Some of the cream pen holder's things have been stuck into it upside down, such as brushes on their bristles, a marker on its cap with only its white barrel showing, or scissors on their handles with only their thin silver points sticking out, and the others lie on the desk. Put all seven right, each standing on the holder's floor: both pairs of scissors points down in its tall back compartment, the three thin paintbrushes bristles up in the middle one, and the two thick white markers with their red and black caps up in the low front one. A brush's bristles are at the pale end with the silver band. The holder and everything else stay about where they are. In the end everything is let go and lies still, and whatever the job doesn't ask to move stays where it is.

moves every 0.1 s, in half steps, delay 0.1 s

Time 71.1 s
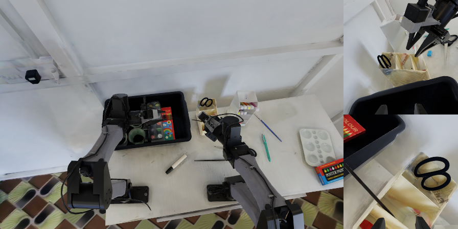C561 R538693351468552579565451559033 L490673345596521519510539408029

R472494490505470485500
R473492491505472485500
R473494491505474485500
R477492492504478489500
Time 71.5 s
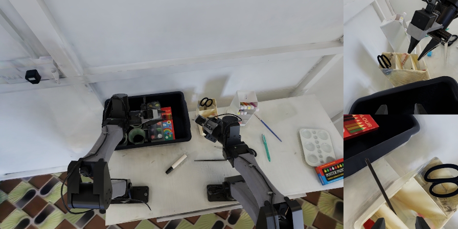C561 R536695351464554576554446564033 L490673345596521519510539408029

R475492492503478491500
R475494492504478489500
R475494492503478491500
R477492492502482494500
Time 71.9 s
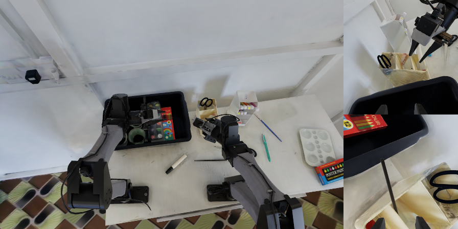C561 R535696350462556574546442567033 L490673345596521519510539408029

R483488494501488498500
R485486495500490500500
R487486496500490500500
R487486496500492500500
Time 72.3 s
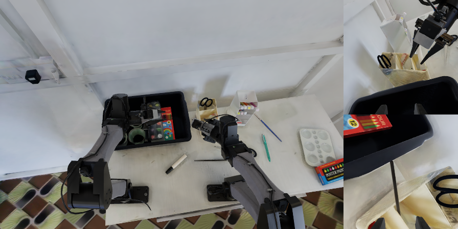C561 R534696349462556573542441568033 L490673345596521519510539408029

R489486496502492501500
R490488499501494503500
R496492499
R498492499
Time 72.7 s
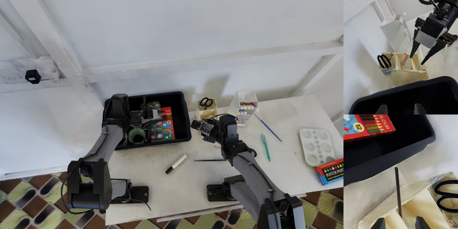C561 R532695349459557571540441570033 L490673345596521519510539408029

R502494501
R502496501
R503496503
R501496503
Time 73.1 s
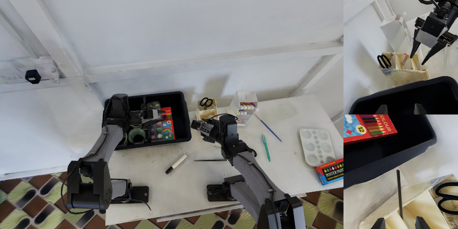C561 R532695349458557571540441571033 L490673345596521519510539408029

R501496503
R499496502
R501496503
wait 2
R495502509499502502500
R492508516498504506500
R487512525497506508500
R488518530497508508500
R490510524499508508500
R492504525503508505500
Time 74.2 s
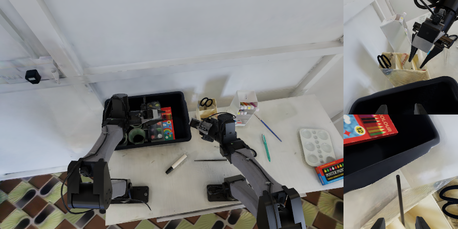C561 R530697351457557570541444572033 L490673345596521519510539408029

R494504525503508503500
R494512525501506503500
R496512524501506503500
R498508525502508501500
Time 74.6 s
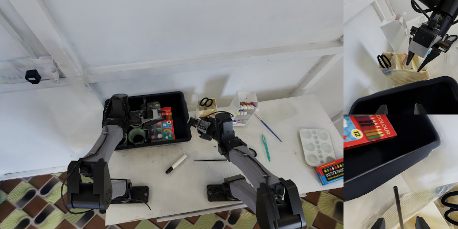C561 R529699353456557570542444572033 L490673345596521519510539408029

R496506524502506501500
R497508522502506501500
R498506518502506501500
R500506513502506501500
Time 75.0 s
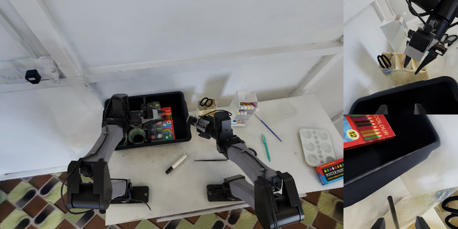C561 R528699355456556570542444571033 L490673345596521519510539408029

R501504511499506502500
R503506509499508502500
R504508508497508501500
R504508508498506499500
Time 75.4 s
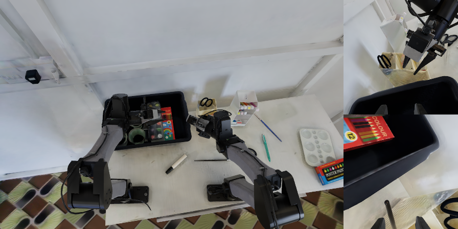C561 R528699356456556571542443571033 L490673345596521519510539408029

R503508505
R503504505
hold
hold
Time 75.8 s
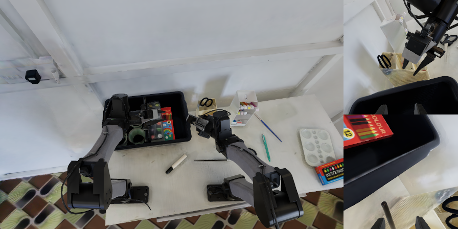C561 R528700356458556571544444570033 L490673345596521519510539408029

R500498500502500501467
R500500500500500500467
R500500500500500500487
R499504496
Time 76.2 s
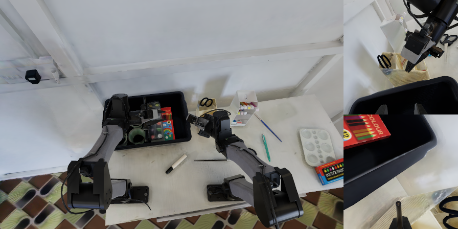C561 R528700357458555572544443569004 L490673345596521519510539408029

R499504496
R499504496
R499504496
R499504496
R499504497
R501504496
R501504496
R501504498
R501504498
R501504498
R501504498
R501504498
R501504498
R501502498
R501502498
R501502498
R499502497
R499502497
R499502497
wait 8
R497494495
R496486494496500499496
R492472493494500498497
R487458494
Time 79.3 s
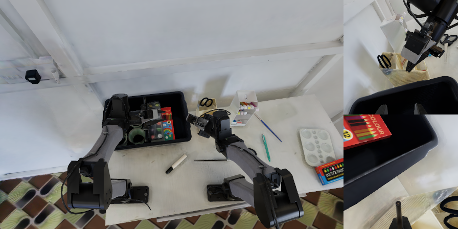C561 R528699356458557571544445571004 L490673345596521519510539408030

R487436500499500497496
R490422505
R495414509505504497496
R498416506505506497496
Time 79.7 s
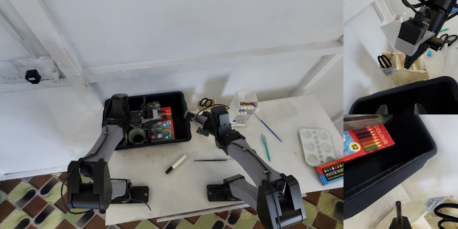C561 R525692355457560567543448574004 L490673345596521519510539408030

R503418505506506496496
R504418506506504496496
R511416506508504496496
R511414506508504496496
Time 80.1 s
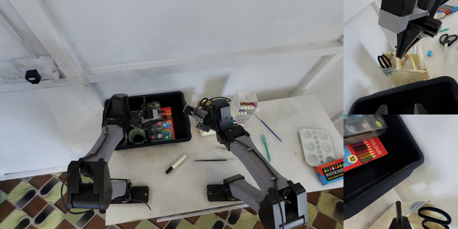C561 R524681355457560567543448574004 L490673345596521519510539408030

R511436504508504496496
R509458503508504496496
R509478503508504496496
R508480507509504497496
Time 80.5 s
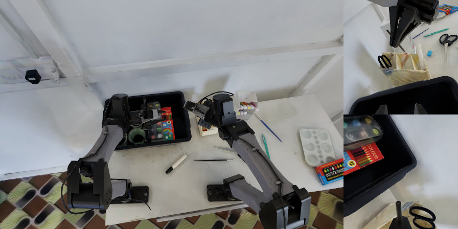C561 R524674355457561566543449575004 L490673345596521519510539408030

R509474511511504498496
R508472513513504498496
R506474513513504498496
R503476509511502499496
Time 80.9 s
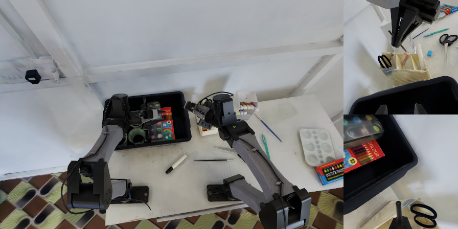C561 R525674355458562567543449574004 L490673345596521519510539408030

R501480511509500499496
R499484510508500501496
R497490508
R499496504
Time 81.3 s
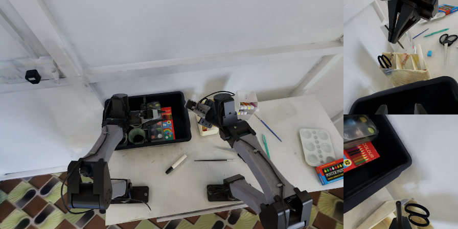C561 R525672356459559569544446572004 L490673345596521519510539408030

hold
hold
R499504497
R499504497
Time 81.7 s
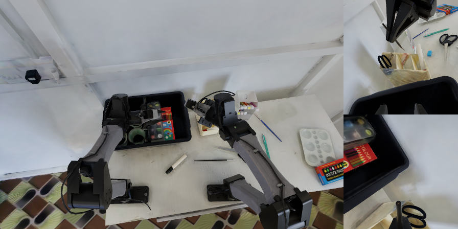C561 R525671356459558570544445571004 L490673345596521519510539408030

R499506497
R501506498
R501506498
R499506497
R499506497
R499506497
R501506498
R501506498
R501506498
R498502499492502504496
R495498503489506509496
R494490506482514517496
R492484510475522525496
R492478512467528529496
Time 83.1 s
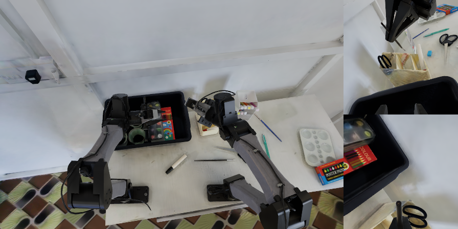C561 R525670357459558570548448571004 L490673345596521519510539408030

R493480508460532531496
R495486503456534532496
R497492497452534530496
R499496491448536529496
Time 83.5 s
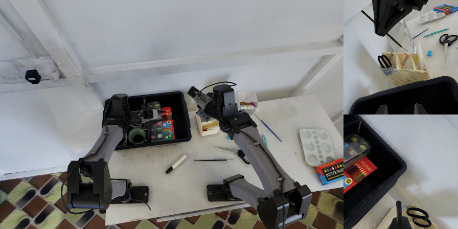C561 R524665359460561568564465569004 L490673345596521519510539408030

R499496489447536526496
R494484492449538527496
R489474494452540528496
R485474495456540532496
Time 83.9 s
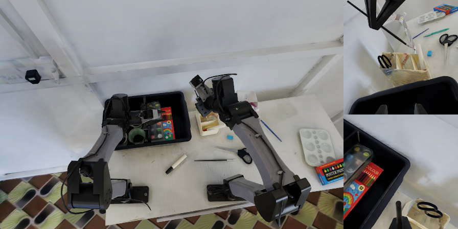C561 R523660360461567563578488562004 L490673345596521519510539408030

R482482496459542533496
R490510486456544530496
R494530479454544529496
R504546470453544526496
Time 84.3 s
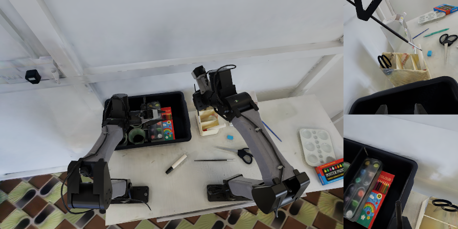C561 R520656359459570559587510548004 L490673345596521519510539408030

R508556465454544525496
R513570456451544521496
R517576444449544519496
R520570439452544518496
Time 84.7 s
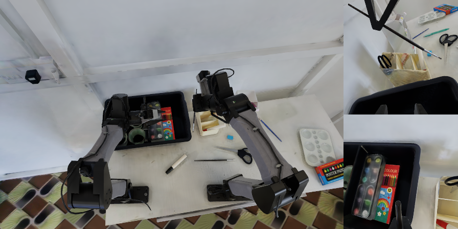C561 R521663356461575553592529526004 L490673345596521519510539408030

R522566436454544518496
R522568434453544516496
R523570432451544513496
R524572428451544513496
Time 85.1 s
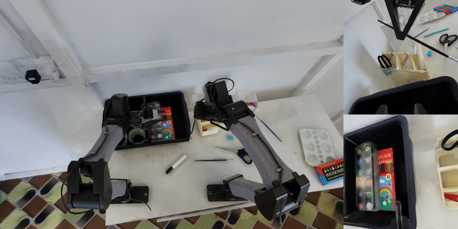C561 R523672348464581546592540501004 L490673345596521519510539408030

R525572426451544513496
R526570422452544511496
R526568422452546511496
R525570420450546511496
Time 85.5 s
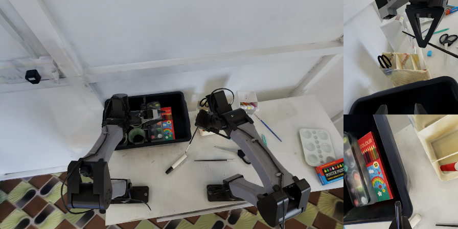C561 R526682339467587537587544476004 L490673345596521519510539408030

R527570418449546508496
R528570417449548508496
R531568415449548506496
R532568412450550504496
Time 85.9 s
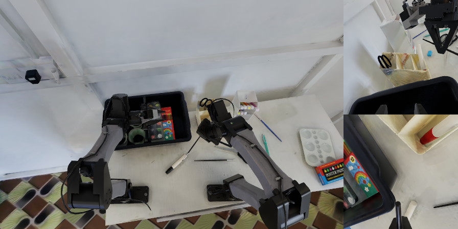C561 R529692330469591527577541451004 L490673345596521519510539408030

R533566410451550502497
R531566407449550502496
R531566407449550500496
R532566405448550497496
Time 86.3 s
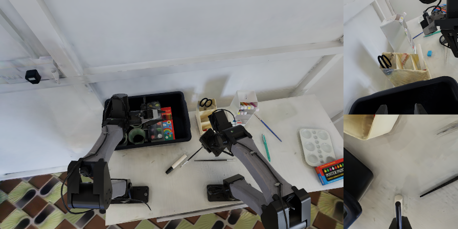C561 R532701320470594518563533430004 L490673345596521519510539408030

R533566403448552497496
R526546422457540496496
R523544425459536497496
R522542427461534495496
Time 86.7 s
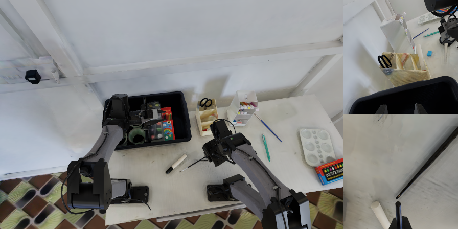C561 R535710311473596509547521415004 L490673345596521519510539408030

R524548424461534495496
R520544435466528495496
R515536448472524495496
R512530458476520496496
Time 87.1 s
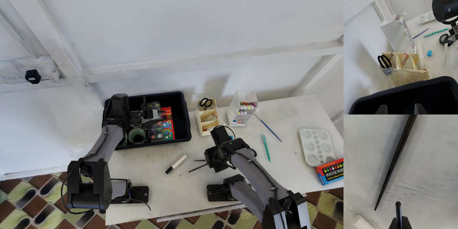C561 R538717304474597501536511407004 L490673345596521519510539408030

R510526463480516497497
R510524465480514497496
R509522467482510498496
R508522469482510496496
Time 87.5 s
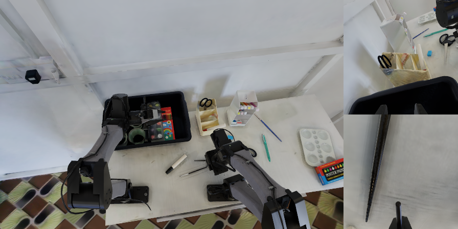C561 R538721302474597500532508405004 L490673345596521519510539408030

R508522471482508496496
R508522471482506496496
R508518471482506496496
R508512471482506496496
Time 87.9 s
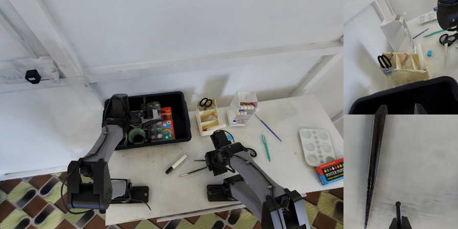C561 R538723303474597501530509405004 L490673345596521519510539408030

R508508469482504496496
R509508467482504496496
R509508467482504496496
R509508467482504496496
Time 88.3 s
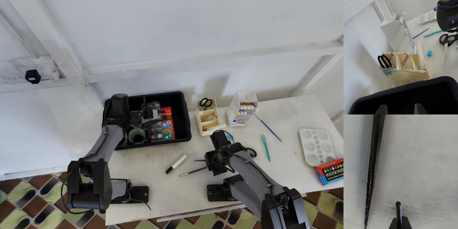C561 R538724303474597500530508405004 L490673345596521519510539408030

R508506469482504496496
R509504473484504497496
R508502477488502498516
R505500485492502497516
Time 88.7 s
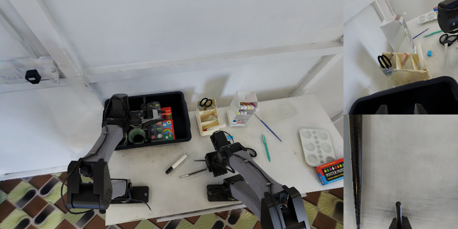C561 R539724300475597496528504404005 L490673345596521519510539408030

R503500491496500499513
R501500496
hold
hold
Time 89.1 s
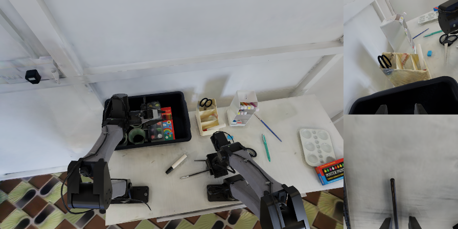C561 R539724298476597493527500404019 L490673345596521519510539408030

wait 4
R499488502
R499478504
R500462506
R500446513500502500500
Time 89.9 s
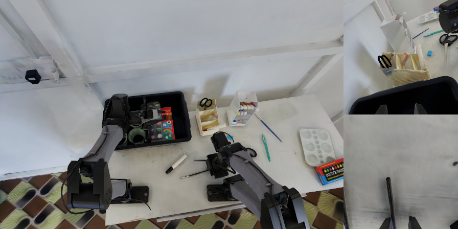C561 R540724298476597492527499404019 L490673345596521519510539408030

R505434529503512499500
R515432537503522499500
R529442546501536496500
R540452551500544494500
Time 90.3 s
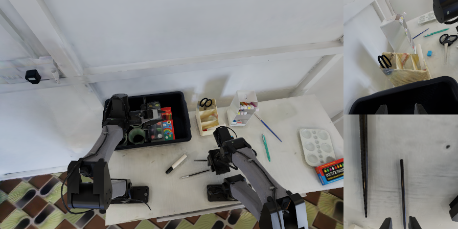C561 R541716301475597495521500402019 L490673345596521519510539408030

R549462555498550493500
R556470559497552491500
R563478557497552491540
R570480555499550489540
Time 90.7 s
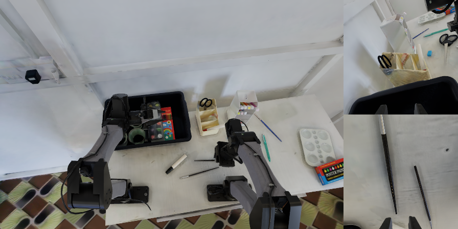C561 R547711309475597500494499400028 L490673345596521519510539408030

R578482551499552489540
R583482549500552487533
R586484539500550487524
R590486533500550487508
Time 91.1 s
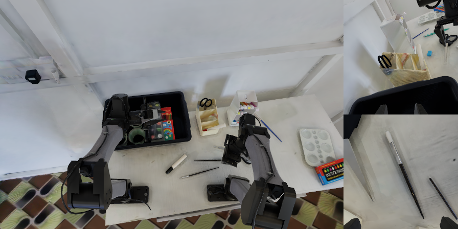C561 R558709315478597504466496406087 L490673345596521519510539408030

R595490526501550485500
R598494522501550485500
R599502521503550486500
R598504522505548485500
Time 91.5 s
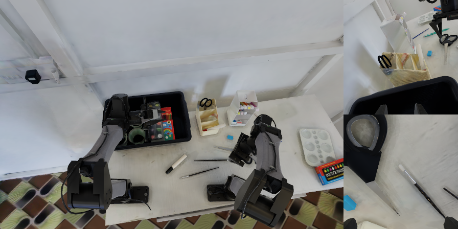C561 R570709316481598507441495419091 L490673345596521519510539408030

R580502525507536485500
R571504526507530485500
R565506526506526487500
R564508524506526489500
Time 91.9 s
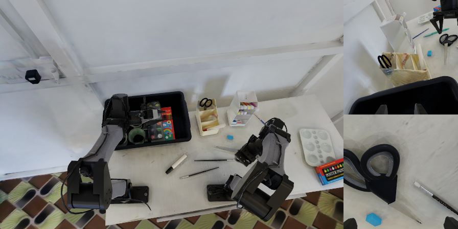C561 R578711316484598510427495432091 L490673345596521519510539408030

R561506520504524489500
R554504520504520489500
R549504518504516489500
R547504518504516489500
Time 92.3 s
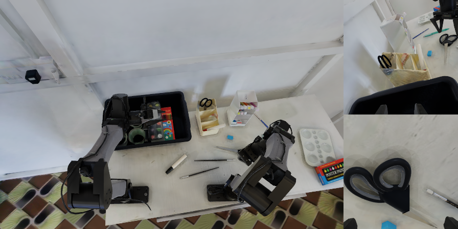C561 R583713317486598512420495441091 L490673345596521519510539408030

R547506518504516489500
R545506515503516491500
R542506514503512491500
R534504511503508491500
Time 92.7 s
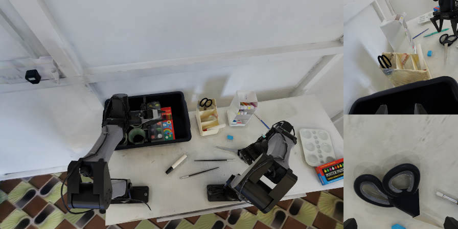C561 R586714317487598514416496446091 L490673345596521519510539408030

R530502512503506491500
R526500511503504492500
R524500510501504492500
R522500510501504492500
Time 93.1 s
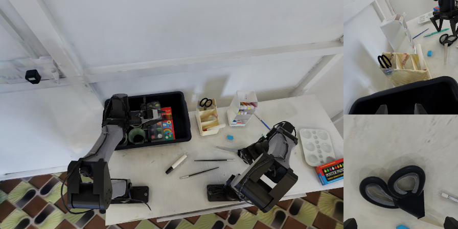C561 R587714318488598515415498448091 L490673345596521519510539408030

R522500510501504492500
R520500509500502494500
R517500506
R513496506
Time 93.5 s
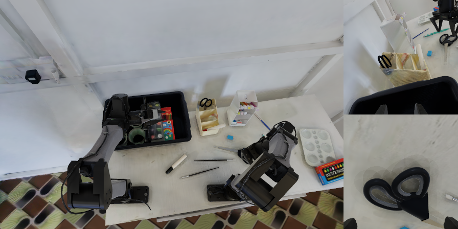C561 R589715318490598514414498449091 L490673345596521519510539408030

R511494506
R507494504
hold
hold
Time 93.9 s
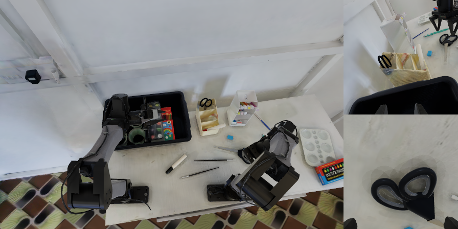C561 R590714319492599515414500449091 L490673345596521519510539408030

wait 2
R499514496
R498528493500498500500
R498540493
R493548489499494502500
R491544489499494502500
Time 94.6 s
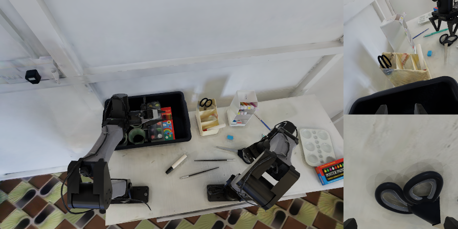C561 R591717319492598516413501450091 L490673345596521519510539408030

R492538491499494502500
R492532493499494502500
R490532492499494502500
R489532490
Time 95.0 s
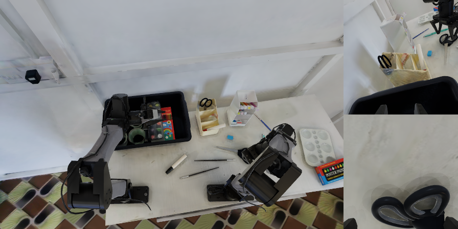C561 R592721319493598516414502449091 L490673345596521519510539408030

R487532489
R486530491
R486524491
R486520491
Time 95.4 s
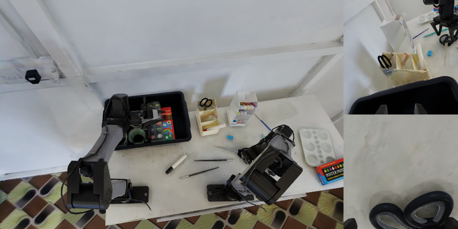C561 R592723319493598516414502449091 L490673345596521519510539408030

R487520489497496503500
R487520489497496503500
R486520491
R487520489497496503500
R485520489497496503500
R485520489497496503500
R485518489497496503500
R485516489497496503500
R485516489497496503460
R485518489497496503460
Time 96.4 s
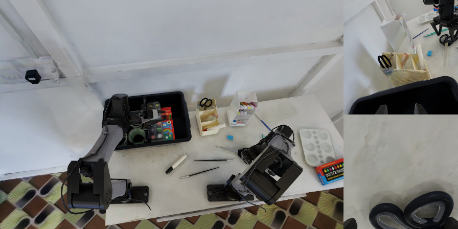C561 R591723319492598516414501449082 L490673345596521519510539408030

R492516493497496501460
R496516494498496499460
R498514493499496497460
R498514493499496497475
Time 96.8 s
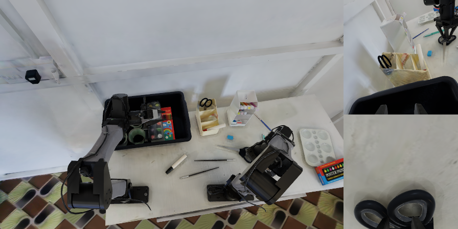C561 R590723318489598515414499449016 L490673345596521519510539408030

R502514494499496496493
R504514495499496496500
R504514495499496496500
R504514495499496496500
